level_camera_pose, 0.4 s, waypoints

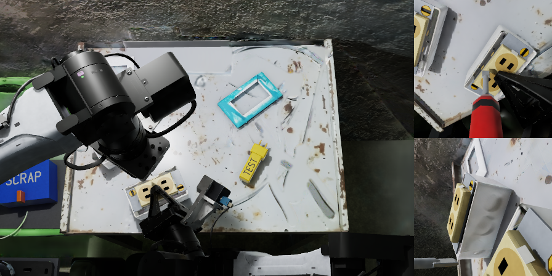R -117 786 158, -43 32 84, 42 90 -13, 0. L -128 653 185, 0 100 1, 83 1 -56, 22. Camera 1504, -3 95 31, 100 3 0
R471696290457532584542590487000 L468663296500600501583501444022

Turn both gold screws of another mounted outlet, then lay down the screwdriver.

R471698289457534584544589487000 L474661296499600501599501489010
